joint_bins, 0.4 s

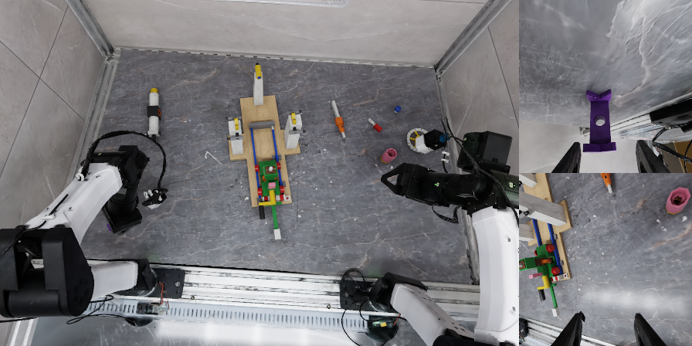R joints -12 68 64 -68 -25 1, 253 -286 198, 37 36 -86, -7 -91 -41, 47. L joints 4 83 44 -71 -25 52, 139 385 63, -34 38 -86, -79 -62 3, 48. Camera 23 20 829, 34 1 -94, 6 -100 1

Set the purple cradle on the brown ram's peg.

128 128 128 128 128 128 130 131 128 122 136 126 131 132
